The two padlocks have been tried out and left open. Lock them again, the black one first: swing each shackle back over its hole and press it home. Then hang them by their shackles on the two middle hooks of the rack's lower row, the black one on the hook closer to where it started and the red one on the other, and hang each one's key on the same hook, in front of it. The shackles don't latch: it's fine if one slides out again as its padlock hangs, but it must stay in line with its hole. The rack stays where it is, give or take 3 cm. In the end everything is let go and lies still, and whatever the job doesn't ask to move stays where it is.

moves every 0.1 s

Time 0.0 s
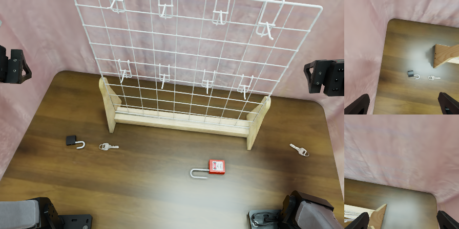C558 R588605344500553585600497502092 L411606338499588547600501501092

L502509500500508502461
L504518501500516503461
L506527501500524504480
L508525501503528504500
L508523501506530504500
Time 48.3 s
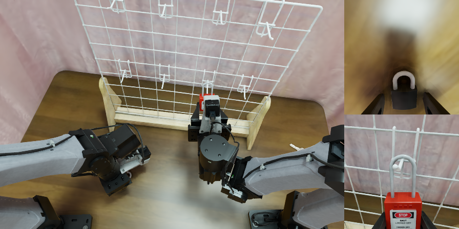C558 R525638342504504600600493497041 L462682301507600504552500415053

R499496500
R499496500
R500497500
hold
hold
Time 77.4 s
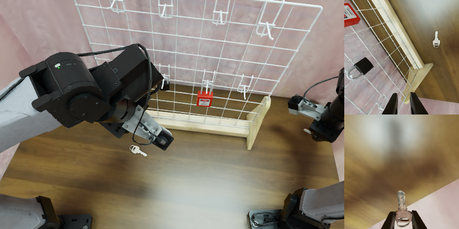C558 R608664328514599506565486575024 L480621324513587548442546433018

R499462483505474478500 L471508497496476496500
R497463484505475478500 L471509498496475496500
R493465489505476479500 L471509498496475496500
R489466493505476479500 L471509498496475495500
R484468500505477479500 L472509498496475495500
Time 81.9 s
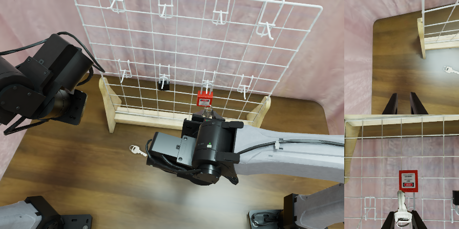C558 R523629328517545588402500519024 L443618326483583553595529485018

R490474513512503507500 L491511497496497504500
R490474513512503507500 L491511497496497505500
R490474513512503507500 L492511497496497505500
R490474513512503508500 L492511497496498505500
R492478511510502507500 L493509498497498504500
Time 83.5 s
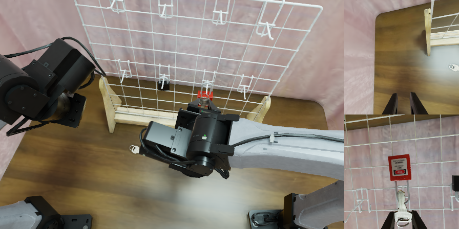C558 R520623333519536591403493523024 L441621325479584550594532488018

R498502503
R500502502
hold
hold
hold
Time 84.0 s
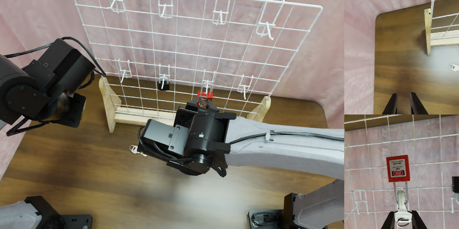C558 R520623333519536591403492524024 L441621325479584550594532488018

hold
R502501502499501499500
R504501503
R505501504499502499500
R505501504499502499500
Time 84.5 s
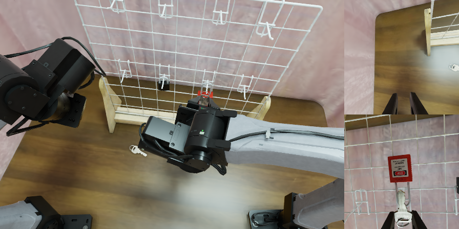C558 R521623335521536591404493525024 L441621325479584550594532487018

R504501503
R503501502
R501503502499501499500
R499504503499501499500
R499505505499502498500
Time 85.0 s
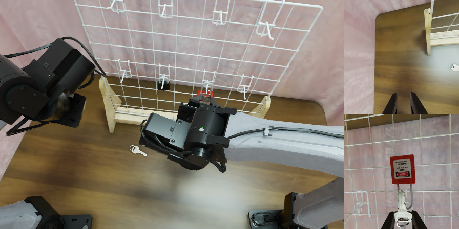C558 R522624336523536590404494527024 L441621325479584550594532487018

R500505506499503498500
R500503506499503499500
R502502506499503499500
R502504503
R502506501499501498500
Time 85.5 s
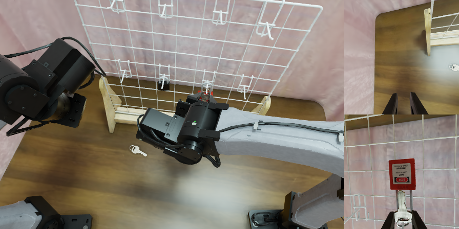C558 R522625338527536589405496530024 L441621325479584550594532487018

R501506500
R501505499
R501505499
R501505499
R501505499
R501505499
R501505499
R501505499
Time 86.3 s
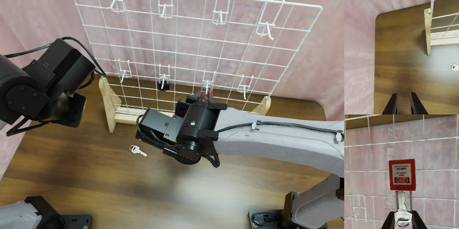C558 R522625339527536589405497530024 L441621325479584550594532487018

R501505499
R501504499
R501504499
R501504499
R501504499
R501504499
R500503499
R500503499
R500503499
R500503499
R500503499
R500503499
R500503499
R500503499
R500502499
R500502499
R500502499
R500502499499500500518 L505508500500492497529
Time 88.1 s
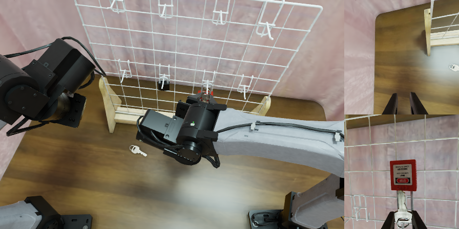C558 R522626338528536589405497531027 L441621325479584550594532488025

R500502499499500499518 L510516501500485493529
R500499499500500499512 L516526500500478490515
R500491500503500500500 L520532498501474488500
R499487494504497500500 L523537496501473487500
R497487488504495501500 L524538496502471487500
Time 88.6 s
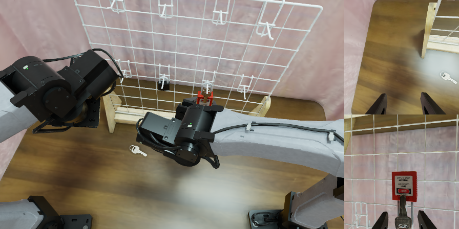C558 R522630337527540587405500530041 L447631326475586544597522511046

R495486476504490502500 L526539495502470486500
R494484466505486503500 L528540494502470486500
R497482474505489503500 L520529493501478489500
R502478480504491505500 L520530493501478489500
R507477483503493506500 L521533492501477488500
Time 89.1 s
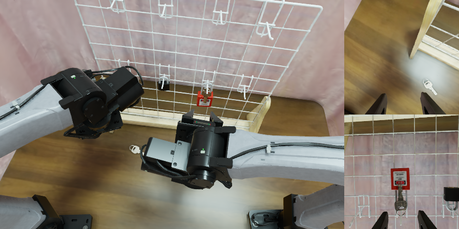C558 R520628327514540591401497516041 L456642327474588540592508539046

R508480486503495505500 L518531491499481491500
R510477485501494506500 L520534490498480490500
R513477487500495507500 L522535491499478489500
R512479489500496507500 L518531490499482491500
R515477489499496508500 L519534490498481491500
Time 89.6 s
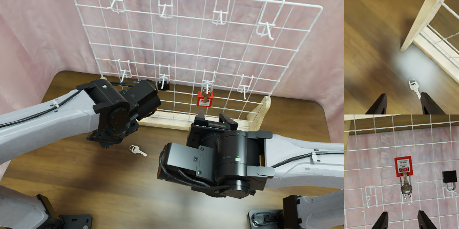C558 R524621323506541591401489511041 L463653327476590536581498559046

R517476489498497508500 L521536491498478490500
R514480491499497507500 L517530491498482492500
R515476492499498509500 L517532491497481492500
R515475493499498510500 L517529492498480492500
R512475494499498510500 L515526493498483493500
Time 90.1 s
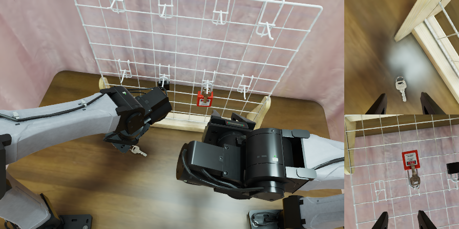C558 R530617320501545590402484509041 L470664329478592532565489576046

R512473495500498512500 L513524494497483493500
R511473495500498512500 L511519496498483492500
R511475496500499511500 L510518497497484493500
R509476497500499509500 L508515496497486495500
R508479497500499508500 L505512495496491497500
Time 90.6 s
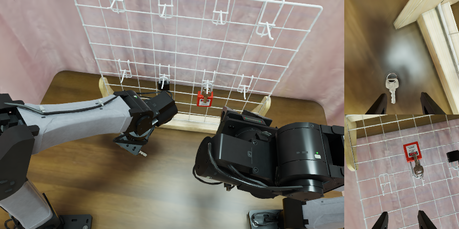C558 R534612319497547588403477509041 L474670330481594528551485585046

R507480498500499508500 L502509494496494499500
R508480498501499509500 L501507494496496500500
R508479498501500509500 L500508494495497502500
R507479498501499509500 L499508494495497502500
R506480499501500509500 L499507494495497502500
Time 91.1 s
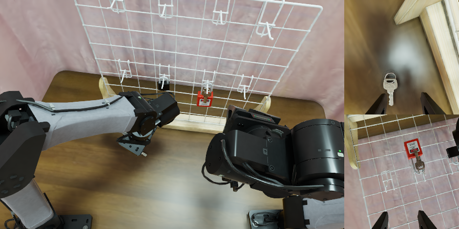C558 R536609318495548588404474508041 L475673330480594527549486586046

R504483500501500508500 L498505493496497502500
R503485500502500507500 L498503493496497501500
R502486500502500507500 L498502493496498501500
R502486501502500506500 L497502493496498501500
R502486501502500507500 L498502493497498501500
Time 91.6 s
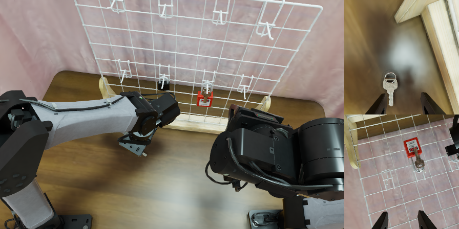C558 R537608318493548588405471508041 L476673330480595526548486587046

R502487501502500506500 L497502493497498502500
R501491501502500504500 L496502494497499502500
R499496501 L496501495497499502500
R499498501 L496500495
R498499501 L497500497
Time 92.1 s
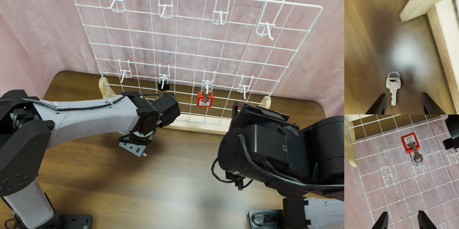C558 R538605317491547588406467508041 L475674329479595523546489588046

R498499501 L498500498
R498499501
R499499501
R499499501
hold
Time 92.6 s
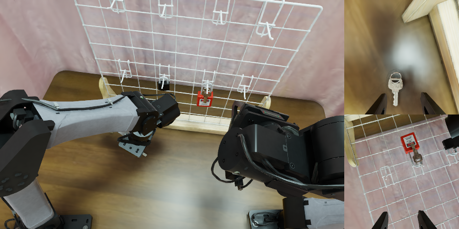C558 R538605317491547588406467508041 L475674328478595523546490588046

hold
hold
hold
hold
hold
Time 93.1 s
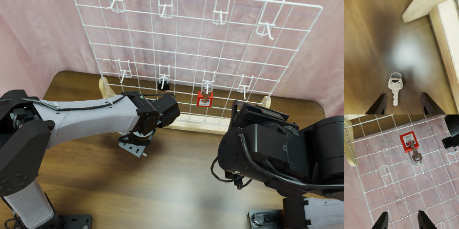C558 R537605318491546588406467508041 L475674328478595523546490588046

hold
L498506499499502502500
L497511497497503504500
L496513497497503505500
L496513497496503505500
L497511498497504504500
L497510498497504504500
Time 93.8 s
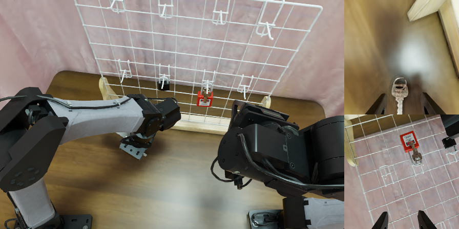C558 R537605318491546588406467508041 L474678327474595519547496588046

L498506499498504503500
L499506500498503502500
L500505500498503502500
L500506500498503502500
L500505500499503502500
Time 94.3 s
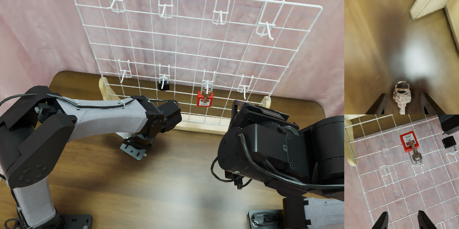C558 R537605318491546588406467508041 L473681327472594517548498588046

L500504500499503501500
L501504500499503501500
L501503501499503501500
L501503501499503501500
L501501501500503500500
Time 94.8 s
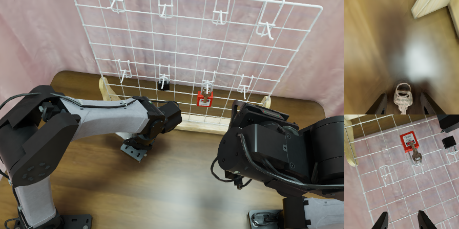C558 R537605318491546588406467508041 L473682327470594516548500588046

L501500501500503500500
L501501501500503500500
hold
L501501501
L501503501500501501500
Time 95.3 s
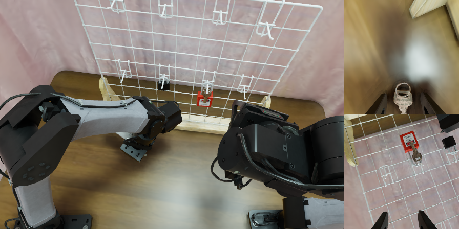C558 R537605318491546588406467508041 L473682327470594516550501587046

L501502501
L500502501
hold
hold
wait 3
L500501501500500500471
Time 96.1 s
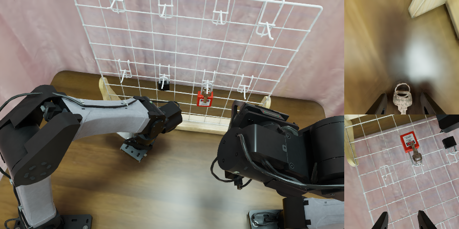C558 R537605318491546588406467508041 L473682327470594516550501587039

L500500501500500500471
L499500499500500500485
L499500498500500500493
L499500499500500500493
L498500499500500500493
L498500499
L499500499
L499500499
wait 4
L498500499
L498500499
L499496499
L499492498500500500504
L499483498500500500490
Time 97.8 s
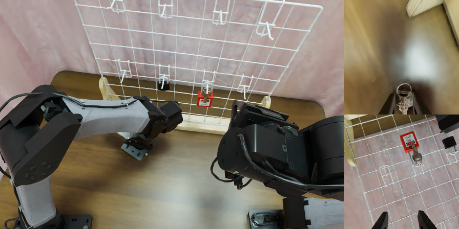C558 R537605318491546588406467508041 L473682327471594517550500587024

L498474499
L502464500504504501504
L509456502509508501500
L516451506515513501500
L519450506519517503500
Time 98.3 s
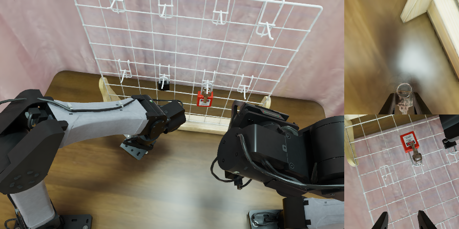C558 R537605318491546588406467508041 L476674327471592525557495582024

L519450509521518504500
L519449511522518504490
L520448514523518503490
L521446515524519502504
L523446516525519502500
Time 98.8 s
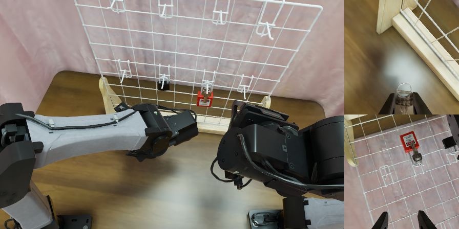C558 R537605318491546588406467508041 L482662327475582551576484563024

L526445518526519501500
L528446518526519500490
L528446517527519500504
L528446515527519500500
L526448512528518500500
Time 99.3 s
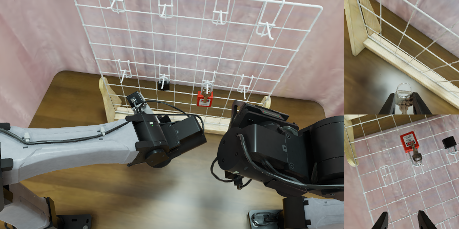C558 R537605318491546588406467508041 L489650330487568572589475539024

L525449510528517501490
L525449508529516501490
L525447505530515500504
L523446502530513500500
L520443499531512499500
